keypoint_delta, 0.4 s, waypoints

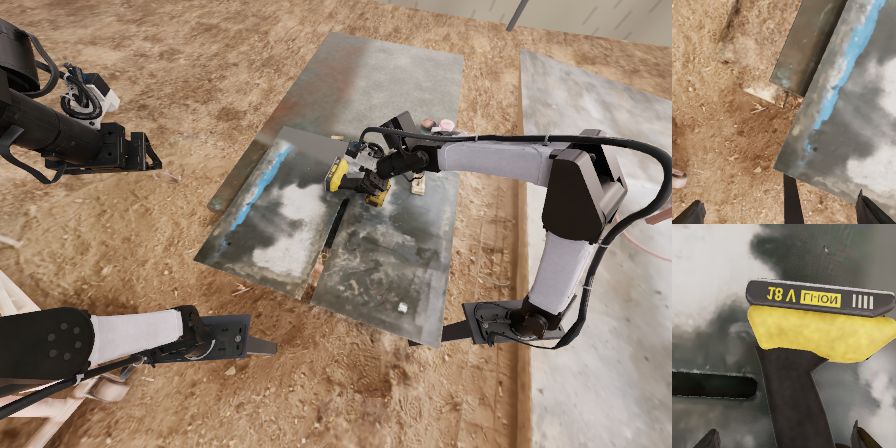R 83 545 455, -58 77 27, 29 -12 95, 68. L -361 332 302, -3 90 42, 100 -1 9, 82. Camera 648, 2 87 49, 100 -2 0

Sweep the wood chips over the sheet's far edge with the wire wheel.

R524430491490492506494485513 L500500500504500500495500499
